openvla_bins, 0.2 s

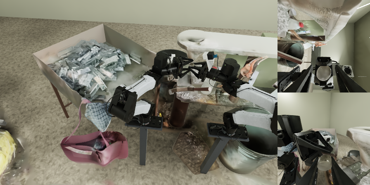R 280 -137 1008, -84 -38 39, 54 -60 59, 31. L 272 -145 1014, 95 -20 22, 1 -71 -70, 58. Camera 909, 0 -69 -72

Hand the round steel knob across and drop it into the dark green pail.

128 128 128 127 128 128 0 128 128 128 128 128 128 157
